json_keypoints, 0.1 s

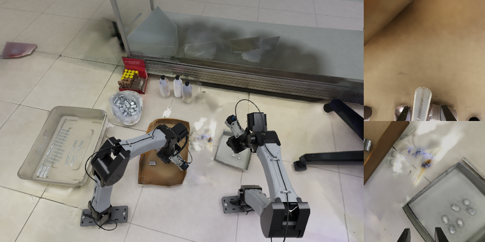R 234 -269 163, 40 32 -86, 44 -89 -13, 27. L 236 11 33, 0 1 -100, -68 73 1, 31. Camera -143 -40 989, 52 -2 -85, -8 -100 -2
{"right": {"points": [186.2, -307.1, 266.2, 223.6, -248.0, 165.9, 244.3, -289.3, 160.1]}, "left": {"points": [236.2, 9.8, 152.6, 218.5, 30.0, 32.9, 253.3, -7.6, 32.4]}}

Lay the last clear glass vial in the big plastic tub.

{"right": {"points": [186.1, -307.2, 266.1, 223.3, -247.9, 165.8, 244.1, -289.5, 159.9]}, "left": {"points": [236.0, 9.4, 143.2, 217.8, 30.5, 23.8, 252.5, -6.8, 22.8]}}
